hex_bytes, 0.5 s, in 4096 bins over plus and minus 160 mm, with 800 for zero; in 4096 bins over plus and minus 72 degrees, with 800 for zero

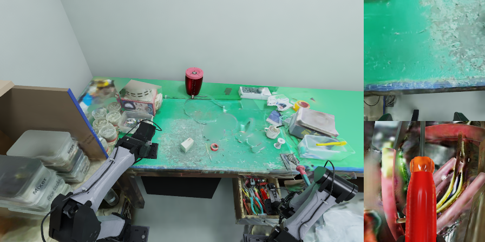R 517 1003 304, 2 85 52, 99 -8 11, 25. L -138 685 430, 3 87 49, 100 0 -7, 54. Camera 868, 2 74 67, 100 -3 0

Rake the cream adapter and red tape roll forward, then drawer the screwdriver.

8027FE802800800800FFF800800800800800800674
